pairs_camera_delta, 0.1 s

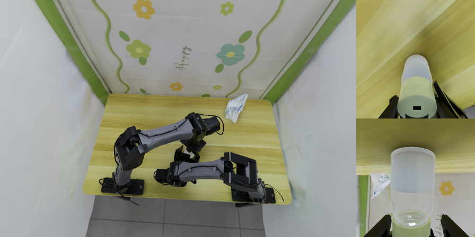R 53 152 896, 25 -54 80, -96 -26 13, 65. L 62 135 878, -2 45 89, 73 62 -30, 45. Camera 946, 0 -48 -88

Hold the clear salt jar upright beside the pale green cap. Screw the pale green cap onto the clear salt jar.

R: position x=+5 y=+6 z=+3 rotation rx=-0.5 ry=+0.1 rz=+1.0 grip=+1 | L: position x=+2 y=+0 z=+0 rotation rx=+0.0 ry=+12.9 rz=+22.4 grip=-10
